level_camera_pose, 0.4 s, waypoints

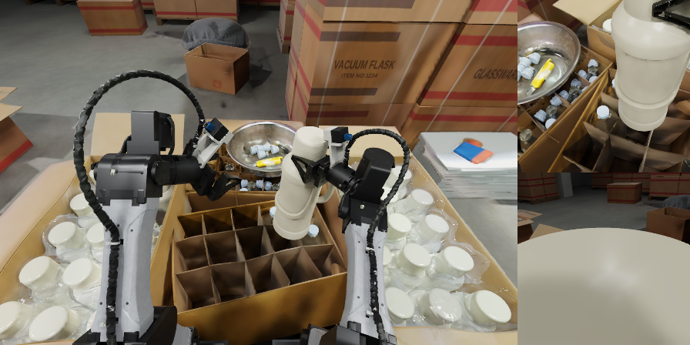R 138 400 467, -62 4 79, 79 6 61, 87. L -70 381 386, 64 51 57, 62 9 -78, 92. Camera 1142, 2 71 70, 100 -2 0
R534600367438504579579506561087 L482595347564551557562509422092

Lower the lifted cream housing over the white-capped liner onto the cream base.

R507608360418501557557502582047 L483601345564557551563498422093
